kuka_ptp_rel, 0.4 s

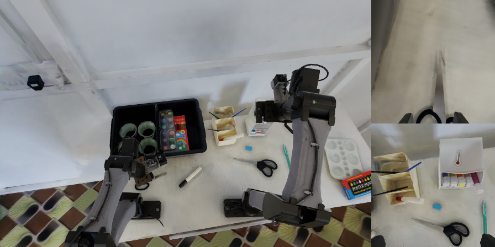R joints -14 75 98 -84 -7 -11, 271 -274 311, 48 1 -88, -2 -100 -2, 92. L joints -4 51 29 -58 18 62, 139 173 59, 13 -32 -94, -92 -38 0, 40. Camera -89 15 900, 49 0 -87, -2 -100 -2

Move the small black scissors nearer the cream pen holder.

L: PTP_REL {A1 -0.15, A2 0.39, A3 -5.43, A4 5.11, A5 0.16, A6 1.25}
L: GRIP(39.3)
